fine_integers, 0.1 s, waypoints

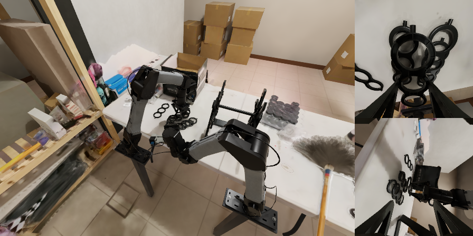R 154 154 124, 74 61 -28, 19 20 96, 79. L 337 185 70, -8 2 -100, -41 -91 2, 59. Camera -276 -107 706, 63 32 -71, 45 -89 0
15429,15419,12415,8938,19647,14603,7878,33731,18468,6982,30662,-6641,-1289,5934

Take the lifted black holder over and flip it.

15401,15414,12459,8942,19677,14527,7822,33736,19823,9554,30665,-2827,-1336,4836
